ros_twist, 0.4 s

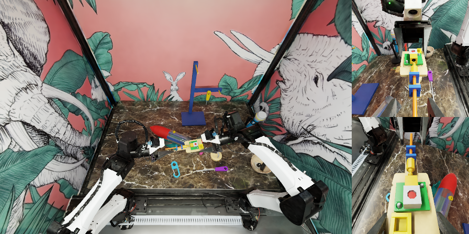R 214 -62 273, -4 88 -48, 97 15 21, 56. L 190 81 290, 20 -97 -16, -96 -16 -22, 35. Camera -106 52 886, 62 0 -78, 0 -100 0

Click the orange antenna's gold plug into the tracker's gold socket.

right_twist: {linear: {x: 0.000, y: 0.000, z: 0.000}, angular: {x: 0.00, y: 0.00, z: 0.00}}
right_gripper: {position: 0.014}
left_twist: {linear: {x: -0.001, y: 0.003, z: 0.001}, angular: {x: 0.03, y: -0.01, z: 0.00}}
left_gripper: {position: 0.036}
